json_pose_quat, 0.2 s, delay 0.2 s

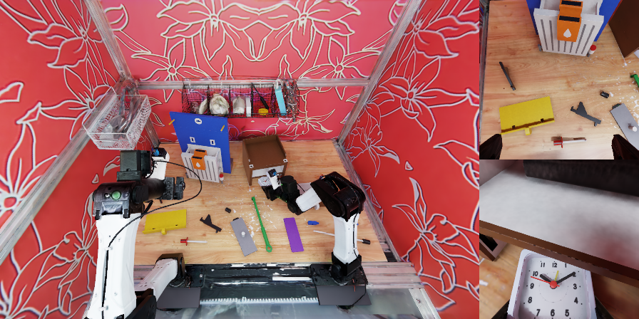R 411 -81 16, 74 46 -50, 53 -85 0, 58. L 207 300 330, 63 -5 -78, -8 -100 0, 93. Camera -153 63 862, 66 0 -75, -1 -100 -1
{"right": {"position": [0.411, -0.081, 0.016], "rotation": [0.137, -0.832, -0.239, -0.482], "gripper": 0.058}, "left": {"position": [0.207, 0.300, 0.330], "rotation": [0.014, 0.942, -0.037, 0.333], "gripper": 0.093}}

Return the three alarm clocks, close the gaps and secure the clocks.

{"right": {"position": [0.409, -0.081, 0.018], "rotation": [0.137, -0.832, -0.237, -0.483], "gripper": 0.052}, "left": {"position": [0.208, 0.298, 0.330], "rotation": [0.018, 0.943, -0.032, 0.332]}}
